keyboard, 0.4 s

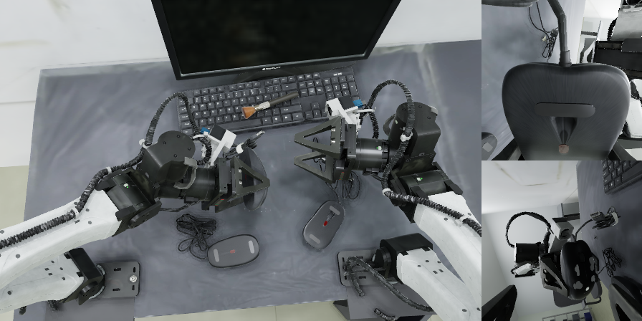R 108 627 223, -98 14 12, 13 99 -11, 89. L 27 663 161, 93 38 1, 37 -92 11, 62. Camera 821, 0 95 31, 100 0 0

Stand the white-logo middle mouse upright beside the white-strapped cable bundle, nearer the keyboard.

R> a21 s6 i1 q2 j2 L> a6 r8 w14 e1 l7 x13
